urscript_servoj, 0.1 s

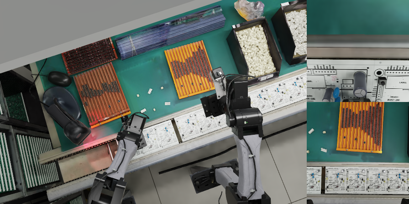R joints -13 77 98 -83 -5 -13, 280 -277 316, 46 -2 -89, 1 -100 2, 92. L joints -37 105 59 -43 0 -38, 242 54 7, 0 0 -100, 1 -100 0, 16. Camera 149 -5 1337, 18 -6 -98, -33 -94 0
servoj([-0.2280, 1.3458, 1.7100, -1.4509, -0.0791, -0.2211]) # right
rq_move(0) # right
servoj([-0.6465, 1.8240, 1.0230, -0.7592, 0.0075, -0.6562]) # left
rq_move(211) # left

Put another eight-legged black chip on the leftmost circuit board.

servoj([-0.6300, 1.7696, 1.1435, -0.9419, 0.0075, -0.6403]) # left
rq_move(213) # left
